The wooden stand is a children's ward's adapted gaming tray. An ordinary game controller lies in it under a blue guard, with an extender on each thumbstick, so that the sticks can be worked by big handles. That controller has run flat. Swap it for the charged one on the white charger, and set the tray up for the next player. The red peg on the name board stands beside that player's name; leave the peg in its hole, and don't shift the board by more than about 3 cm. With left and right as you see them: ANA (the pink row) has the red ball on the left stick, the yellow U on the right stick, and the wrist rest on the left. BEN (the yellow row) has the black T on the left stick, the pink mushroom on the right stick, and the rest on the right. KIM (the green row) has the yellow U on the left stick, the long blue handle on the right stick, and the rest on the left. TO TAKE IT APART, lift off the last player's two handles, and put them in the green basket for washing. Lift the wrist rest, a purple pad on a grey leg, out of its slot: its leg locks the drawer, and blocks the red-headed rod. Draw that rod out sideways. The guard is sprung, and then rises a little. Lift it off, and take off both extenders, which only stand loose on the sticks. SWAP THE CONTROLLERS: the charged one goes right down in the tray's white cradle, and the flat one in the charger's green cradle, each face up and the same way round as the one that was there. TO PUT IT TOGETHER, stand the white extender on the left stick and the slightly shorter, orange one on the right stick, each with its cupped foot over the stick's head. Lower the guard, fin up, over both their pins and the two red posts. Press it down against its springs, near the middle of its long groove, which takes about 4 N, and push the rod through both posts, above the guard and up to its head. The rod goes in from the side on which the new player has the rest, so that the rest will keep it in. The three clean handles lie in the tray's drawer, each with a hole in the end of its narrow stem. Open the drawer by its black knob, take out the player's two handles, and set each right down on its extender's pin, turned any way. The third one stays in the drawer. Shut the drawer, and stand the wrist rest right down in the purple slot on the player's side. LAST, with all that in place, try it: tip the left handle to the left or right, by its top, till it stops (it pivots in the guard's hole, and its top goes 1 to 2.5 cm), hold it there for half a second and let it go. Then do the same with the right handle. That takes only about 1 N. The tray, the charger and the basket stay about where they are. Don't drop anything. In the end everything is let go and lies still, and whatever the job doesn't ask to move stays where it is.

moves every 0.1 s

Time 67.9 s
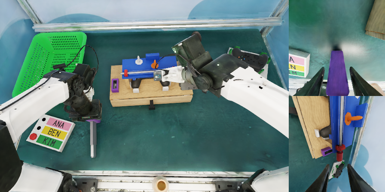C562 R531634345497578562496438578041 L442663313502600495600498505059

R503520523 L499501490496499500500
R502518521 L499490491496499500500
R500516517 L499479492496500500500
R500511510 L499466494496500500500
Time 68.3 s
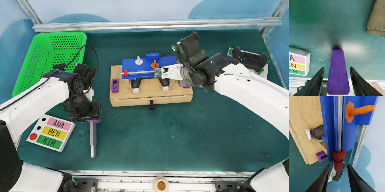C562 R531639351498578563497437578041 L442662312502600493600499505059

R500507506 L500455497
R502505502 L497449497501501497500
R502506501 L493447493504503494500
R503507500 L493459490503503495500
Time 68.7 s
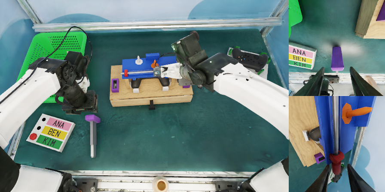C562 R531639352498577564497436577041 L441649315504600498600496505059

R503507500 L493466490507507492500
R503507500 L494473492510509489500
R503507500 L492473495514511486500
R503507499 L492474496517512485500
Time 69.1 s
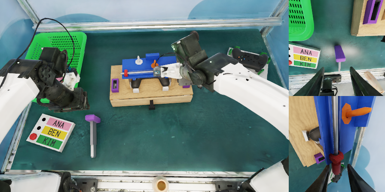C562 R531639352497577564497436577041 L436641315514599509599486499059

R503507499 L495476499519515485500
R503507500 L497477501520516485500
R504507499 L499476503522517487500
R504507499 L500475505524517489500
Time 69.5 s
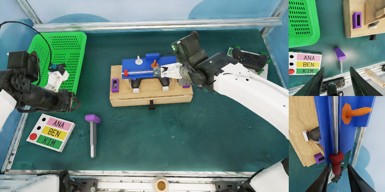C562 R531639352497577564497436577041 L432635315528593525596475486059

R503507499 L501474505526517493500
R504507499 L500474506527517496500
R504507499 L500474506528517498500
R504507499 L499474507529516500500
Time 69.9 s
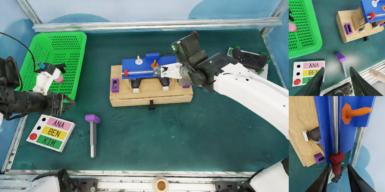C562 R531639352497577564497436577041 L429630316535584542592477470059

R504507499 L499474508530515501500
R503507499 L500473508529515502500
R503507499 L502476508523513501500
R502507498 L503478508521512501500
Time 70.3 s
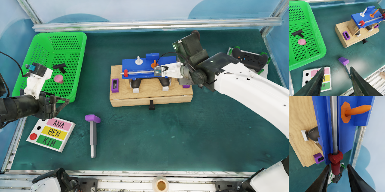C562 R531639352497577563498436577041 L426625317538574556589487457059

R502507498 L504481507519510501500
R502507498 L503482505518509500500
R503507498 L503480504518509501500
R503507498 L503480505518509500500
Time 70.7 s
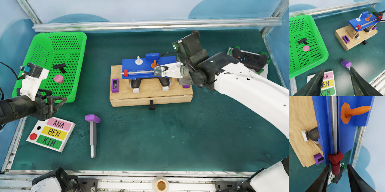C562 R531639353496577563498436577041 L425623318540567563587493451059

R503507498 L503480504517509501500
R502507498 L504482503515508500500
R502507497 L505484503512507500500
R502506498 L507488502509506499500
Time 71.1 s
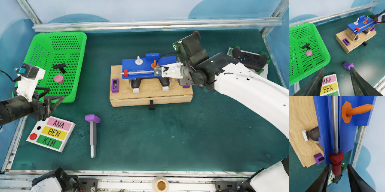C562 R531639352497577563497437577041 L424621319542561567585498448059

R502505498 L507489501507505499500
R502504498 L506490500506504499500
R502504498 L506490500505503499500
R501504499 L506491500505503499500
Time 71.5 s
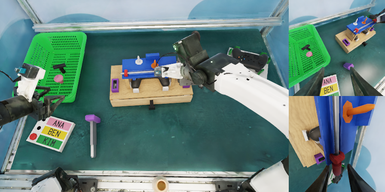C562 R531639352497578563497437578041 L425620319543561567584499447059

R501504499 L506491500505503499500
R502504499 L506490500505503499500
R502504499 L506491500505503499500
R501504499 L505491500505503499500
R501504498 L505491500505503499500
R501504498 L506491500505503499500
R501504499 L506491500505503499500
R501504499 L506491500505503499500
R501504498 L506491500505503498500
R501504498 L505491500505502498500
R501504498 L505492500504502499500
R501504498 L504493500503502499500
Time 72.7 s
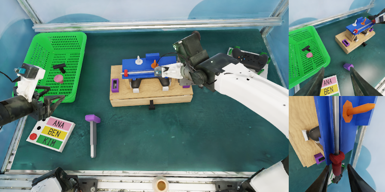C562 R531640352497578563497437578041 L425620319543559568584500446059

R501504498 L504494500503502499500
R501503499 L503494500503502499500
L504494500503502499500
L504494500503502499500
L504494500503502499500
L504494500503502499500
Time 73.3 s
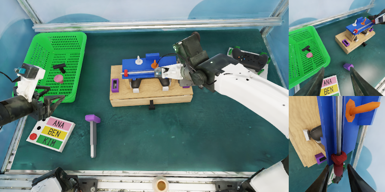C562 R532640352497578562497437578041 L425620319544559568584500446059

L504494500503502499500
L503494500503501499500
L502496501
R500500500500500500492 L501498501
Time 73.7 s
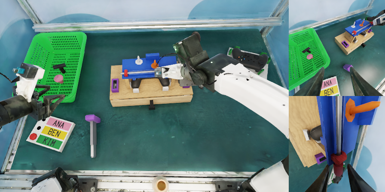C562 R532640352497578562497438578040 L426618319545557569583501445059

R500500500500500500492
R500500500500500500484
R500500500500500500484
R500500500500500500484
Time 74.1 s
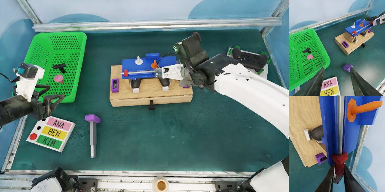C562 R532641352497579562497438578020 L426618319545557569583502445059

R500499501501501500487
R500499501501501500488
R500499501501501500492
R500499501501501500492
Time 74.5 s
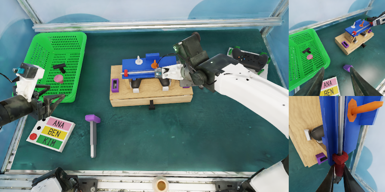C562 R532641352497579562497438578019 L426618319545557569583501445059

R509499502501501500492
R517499502
R526499503
R535498503
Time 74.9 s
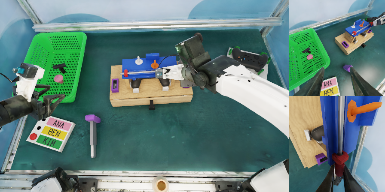C562 R532641352493578562497437578019 L426618319545557569583501445059

R549498503500502498490
R560499504500504496490
R563499504501504496490
R560498505501503496490
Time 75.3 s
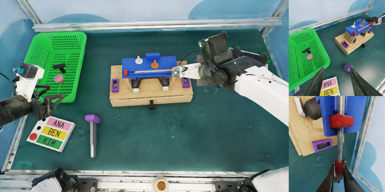C562 R547642352493579561499439579019 L426618319545557569583501445059

R556496504502502496490
R553494504502501496490
R552493503503501497490
R550492503503500497490
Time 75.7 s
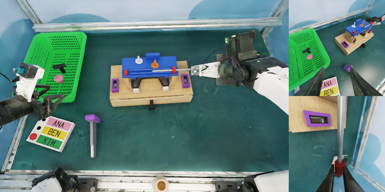C562 R564643353495579560499439580019 L426618319545557569583501445059

R549491503503500498490
R545490503503499498490
R532490502503499498490
R527489501503500498490
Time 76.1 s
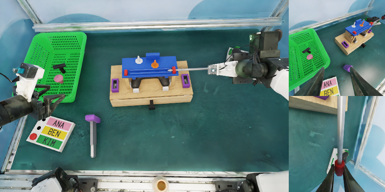C562 R577643354496580560499440580019 L426618319545557569583501445059

R523490501503500499490
R524490501503500499490
R522490502503499499490
R518490502503499499490
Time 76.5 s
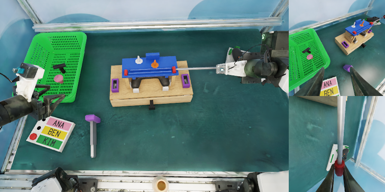C562 R584643354497579561500439579019 L426618319545557569583501445059

R513490502503499499490
R509491501502498499490
R507491501502497499490
R506491502502497500490
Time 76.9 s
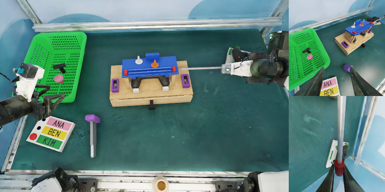C562 R589643354499579562499438579019 L426618319545557569583501445059

R506491502502497501490
R503491503502497501490
R499491503502497501490
R496491503501497501490
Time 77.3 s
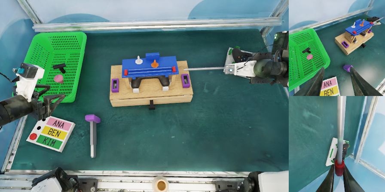C562 R592643353500579562499438579019 L426618319545557569583501445059

R495491503501497502490
R495491503501497502490
R495491503502497502490
R496490503502497502490
R496490503502497502490
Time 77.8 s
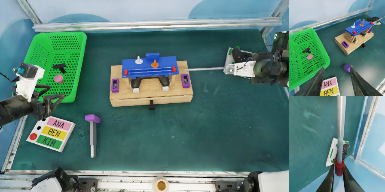C562 R591643353499579561499439579019 L426618319545557569583501445059

R496490503502498502490
R496490503502498502490
R496490503502498502490
R496490503502498502490
R496490503502498502490
R496490503502498502490
R496491503
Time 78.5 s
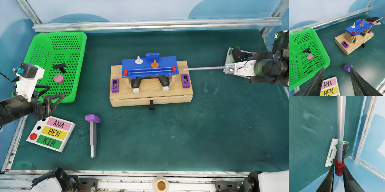C562 R591642354498578562498438578019 L426618319545557569583501445059

R497493502
R498497500
R499498499
R499498499
R499499499
R499499499
R499499499
R499499499
R499499499
hold
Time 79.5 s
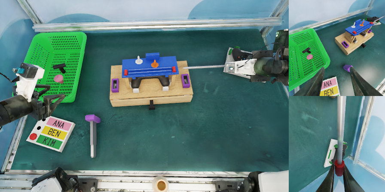C562 R590641355497578563498437578019 L426618319545557569583501445059

hold
R501496488
R503493476
R493495466497498499490
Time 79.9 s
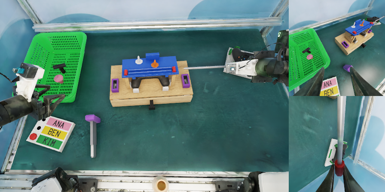C562 R591639352497577563499437577019 L426618319545557569583501445059

R482501458494497498490
R475510459491496498490
R468521462488496497490
R467525465486497497490
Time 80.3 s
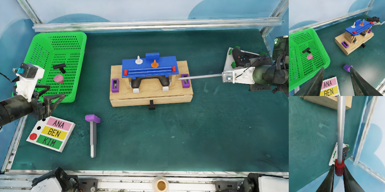C562 R582638343494580559493441580019 L426618319545557569583501445059

R466527468486498496490
R479521474489501497490
R480520474490502497490
R478520473490502496490
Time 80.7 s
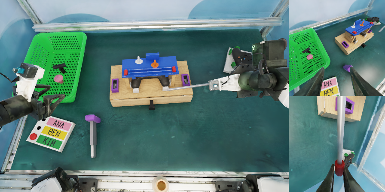C562 R572643337493586551489449585019 L426618319545557569583501445059

R470522470488500496490
R480519475490501496490
R483520475489502496490
R480523474488502495490
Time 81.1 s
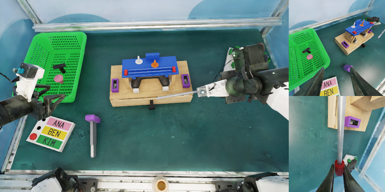C562 R562645332492589544485455588019 L426618319545557569583501445059

R471526471487500495490
R480523476489500495490
R483521477489501495490
R481520477489501494490
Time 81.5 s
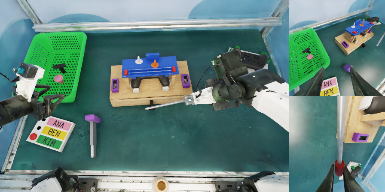C562 R552650326492593535481464591019 L426618319545557569583501445059

R473522474488500494490
R480517480490500495490
R482515481491501495490
R480515480491501495490
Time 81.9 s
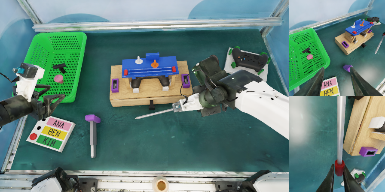C562 R542654321492596526477472593019 L426618319545557569583501445059

R472518476489500494490
R480515479491500494490
R482515479490500494490
R480515478490500494490
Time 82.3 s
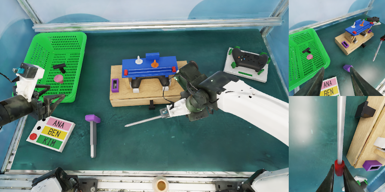C562 R533658317494598519474480595019 L426618319545557569583501445059

R472518475488499494490
R481516477490499495490
R483516476489500495490
R481516474488499495490
